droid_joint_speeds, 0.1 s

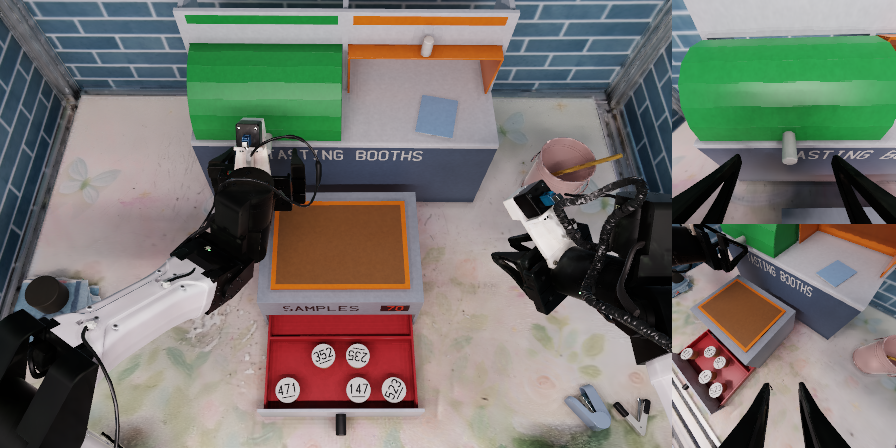R joints 0 61 62 -51 -30 -30, 278 -222 245, 55 50 -67, 66 -75 -2, 30. L joints -32 97 57 21 -29 -9, 457 117 201, 96 -2 -28, -2 -100 -1, 93. Camera 2 -4 867, 45 1 -89, 1 -100 -1

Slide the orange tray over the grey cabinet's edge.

[0.37, 0.53, 0.22, 0.11, -0.03, -0.08, 0.68, 0.37, -0.49, -0.02, -0.75, 0.68, 0.44, 0.00]
